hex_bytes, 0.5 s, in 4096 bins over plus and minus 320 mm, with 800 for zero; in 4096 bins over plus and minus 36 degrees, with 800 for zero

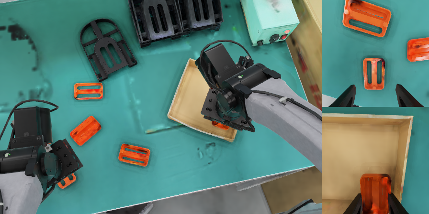R 145 773 231, 6 99 14, 93 0 -36, 39. L -225 767 106, -9 99 13, 81 0 59, 63. Camera 822, 0 95 30, 100 0 0

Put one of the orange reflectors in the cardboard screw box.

7B87FD8147FF802800B0D7CE7E78A28057FC7EA545
